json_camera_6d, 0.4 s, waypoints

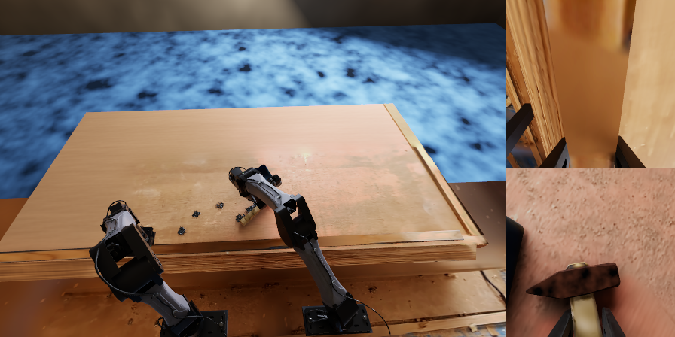R 64 137 1001, 49 30 82, 56 62 -56, 26. L -394 309 867, 1 63 77, -4 -77 63, 39. Camera 888, -1 -62 -78
{"right": {"position": [0.064, 0.137, 1.001], "rotation": [0.673, -0.727, -0.132, 0.558, 0.617, -0.555], "gripper": 0.026}, "left": {"position": [-0.394, 0.309, 0.867], "rotation": [-0.999, 0.039, -0.018, -0.042, -0.774, 0.632], "gripper": 0.039}}

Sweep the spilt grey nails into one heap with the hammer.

{"right": {"position": [0.061, 0.125, 0.991], "rotation": [0.698, -0.692, -0.186, 0.515, 0.665, -0.540], "gripper": 0.009}, "left": {"position": [-0.394, 0.309, 0.867], "rotation": [-0.999, 0.039, -0.019, -0.043, -0.773, 0.633], "gripper": 0.026}}
